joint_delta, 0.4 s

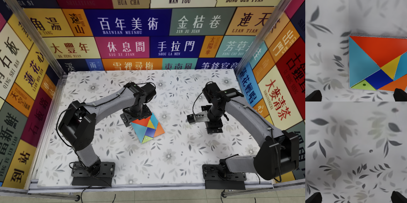R joints 20 78 60 -72 1 -75, 204 -234 117, -1 0 -100, 100 9 -1, 92. L joints -42 98 75 -69 0 -73, 223 116 97, -3 5 -100, 51 -86 -6, 91. Camera -141 35 906, 51 0 -86, 2 -100 1

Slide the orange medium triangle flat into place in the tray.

L586405421500505605501
